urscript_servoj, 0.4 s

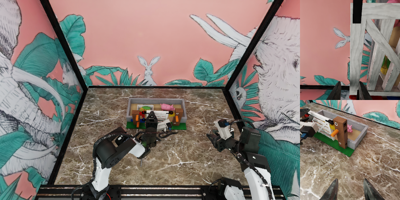R joints -13 39 35 -35 -37 -27, 245 -257 190, 73 45 -51, 52 -85 -1, 42. L joints -52 114 42 73 -46 91, 389 47 151, 100 -4 1, 1 0 -100, 29. Camera -106 61 884, 64 0 -77, 1 -100 1
servoj([-0.2246, 0.6880, 0.6030, -0.6036, -0.6543, -0.4685]) # right
rq_move(137) # right
servoj([-0.9155, 1.9874, 0.7316, 1.2780, -0.8100, 1.5918]) # left
rq_move(174) # left

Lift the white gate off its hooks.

rq_move(135) # right
servoj([-0.9190, 1.9870, 0.7322, 1.2533, -0.7949, 1.5988]) # left
rq_move(175) # left
